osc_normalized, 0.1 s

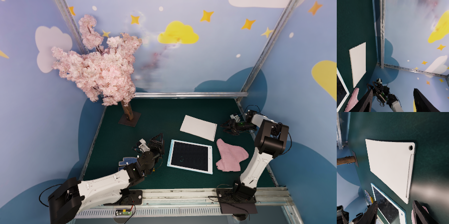R 397 -324 78, 30 72 -62, -24 -57 -78, 50. L 244 99 218, 92 -37 -10, 15 11 98, 60. Camera -128 76 900, 63 -2 -77, -2 -100 1

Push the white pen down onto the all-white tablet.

[0.002, -0.002, 0.001, 0.000, 0.000, 0.000, -0.06, 0.000, 0.000, 0.000, 0.000, 0.000, 0.000, -0.26]
